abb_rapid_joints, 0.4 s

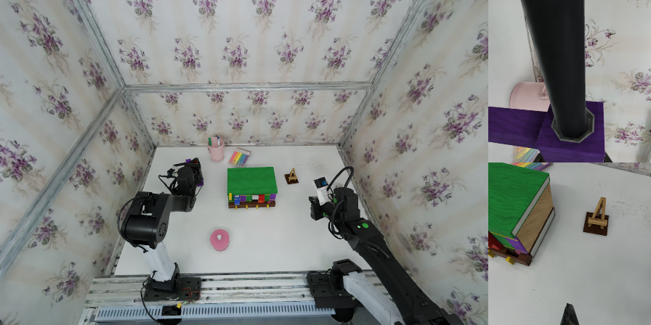R joints 9 48 34 -24 -9 -6, 274 -231 176, 75 28 -60, 34 -94 0, 0. L joints -7 106 44 50 -6 -91, 496 257 148, 98 -3 -19, 19 0 98, 38. Camera -118 48 884, 64 -2 -77, -2 -100 0
T_ROB_R: MoveAbsJ [9.0,47.7,33.7,-24.0,-8.7,-6.3], vmax, fine, tool0;
T_ROB_R: g_MoveTo 0.0;
T_ROB_L: MoveAbsJ [-7.1,106.2,44.4,50.4,-5.9,-90.9], vmax, fine, tool0;
T_ROB_L: g_MoveTo 38.5;

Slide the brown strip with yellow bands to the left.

T_ROB_R: MoveAbsJ [15.0,47.2,30.7,-20.2,-2.6,-1.9], vmax, fine, tool0;
T_ROB_L: MoveAbsJ [-7.9,104.5,42.3,51.5,-6.4,-90.9], vmax, fine, tool0;
T_ROB_L: g_MoveTo 39.7;
